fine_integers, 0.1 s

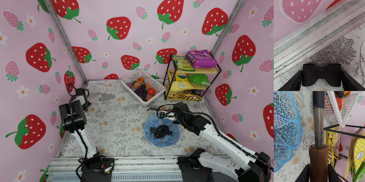R 272 -192 178, 72 5 -69, 69 -8 72, 30. L 411 505 15, 23 38 -90, 83 -55 -2, 64. Camera -123 58 885, 63 -1 -77, -2 -100 0
27246,-19232,17793,18172,17177,8262,2961,41063,50547,1477,-25155,-13473,-5762,6415

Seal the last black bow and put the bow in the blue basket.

27246,-19232,17793,18172,17177,8262,1160,40989,47421,6873,-26654,-11184,-6245,5308
